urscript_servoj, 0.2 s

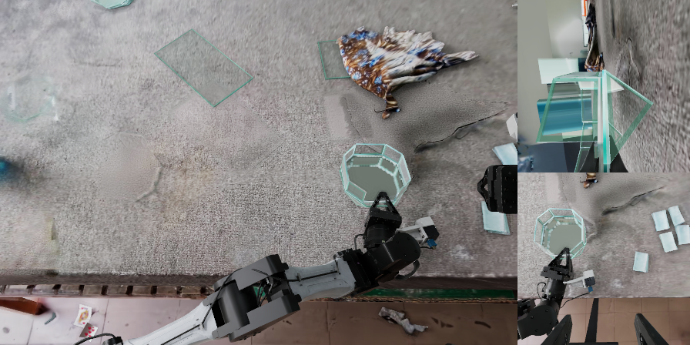R joints -12 76 97 -84 -5 -12, 271 -350 311, 47 -1 -89, 1 -100 2, 59. L joints -68 156 112 26 -56 73, 366 -236 55, 97 -20 -17, -17 0 -98, 7. Camera 5 2 867, 47 5 -88, 2 -100 -5
servoj([-0.2070, 1.3208, 1.6967, -1.4677, -0.0872, -0.2023]) # right
rq_move(95) # right
servoj([-1.1940, 2.7245, 1.9602, 0.4535, -0.9726, 1.2766]) # left
rq_move(236) # left

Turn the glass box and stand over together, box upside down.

rq_move(92) # right
servoj([-1.1884, 2.6229, 1.8951, 0.4343, -0.9638, 1.2975]) # left
rq_move(255) # left
